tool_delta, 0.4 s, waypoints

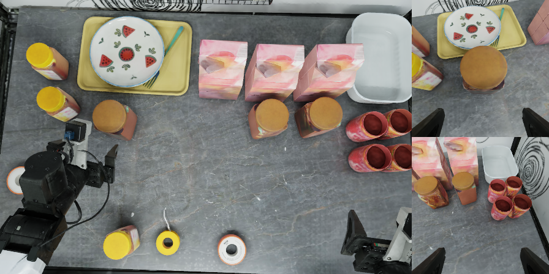R 328 620 -62, 9 62 78, 99 1 -13, 89. L -237 714 92, 17 68 71, 97 0 -23, 90. Camera 865, 1 99 15, 100 -1 0

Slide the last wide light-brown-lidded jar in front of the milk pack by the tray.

R500500500500500500501 L472502610499499500500
